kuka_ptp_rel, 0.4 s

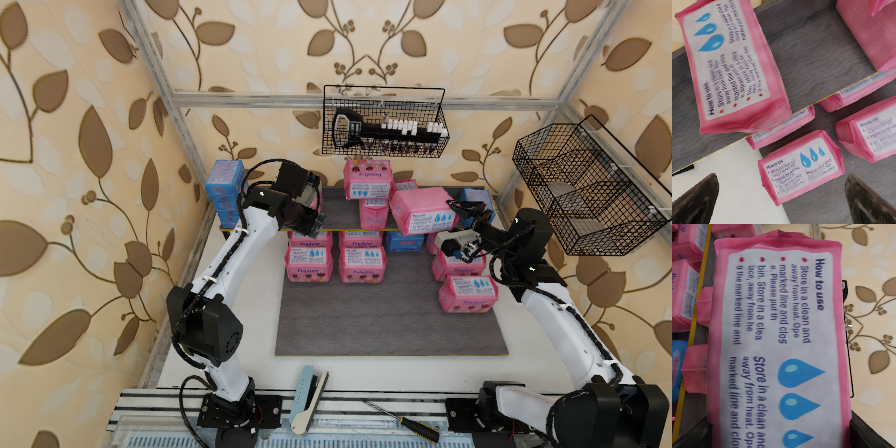R joints 0 69 56 2 -41 -89, 376 -199 325, 74 66 -14, 20 -2 98, 70. L joints -19 99 103 -59 -2 8, 418 165 254, 55 -15 -82, -42 -90 -12, 92. Camera -123 69 882, 64 1 -77, 1 -100 0

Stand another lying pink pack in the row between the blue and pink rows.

R: PTP_REL {A1 8.09, A2 -0.13, A3 3.83, A4 -17.05, A5 7.58, A6 5.00}
R: GRIP(29.1)
L: PTP_REL {A1 -0.09, A2 -0.73, A3 -0.69, A4 1.92, A5 -1.36, A6 -4.35}
L: GRIP(92.8)
